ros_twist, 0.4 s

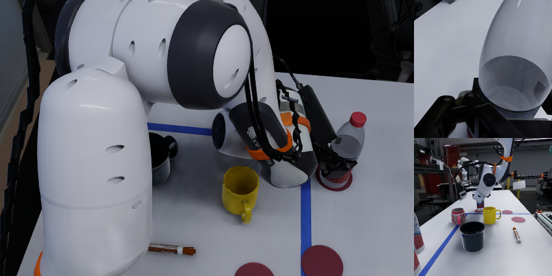R 485 -385 113, 29 -83 -48, -94 -33 1, 66. Camera -124 -132 938, 60 6 -80, 10 -99 0

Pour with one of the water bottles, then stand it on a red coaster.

twist: {linear: {x: 0.000, y: -0.001, z: 0.000}, angular: {x: 0.02, y: 0.01, z: 0.00}}
gripper: {position: 0.027}
